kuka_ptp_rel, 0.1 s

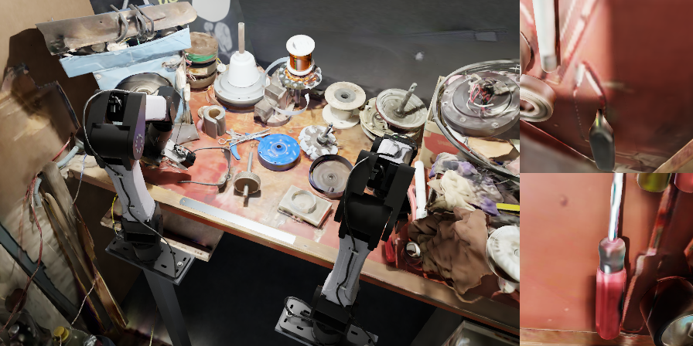R joints -1 98 66 -62 16 -23, 278 -276 70, -8 -25 -96, 40 -90 20, 41. L joints 19 89 48 -39 -22 97, 238 385 49, 2 42 -91, -97 -21 -11, 46. Camera -400 -253 999, 58 27 -77, 43 -90 0

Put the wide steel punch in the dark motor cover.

R: GRIP(41.9)
L: PTP_REL {A1 0.17, A2 0.31, A3 -0.42, A4 0.85, A5 0.03, A6 0.19}
L: GRIP(45.6)
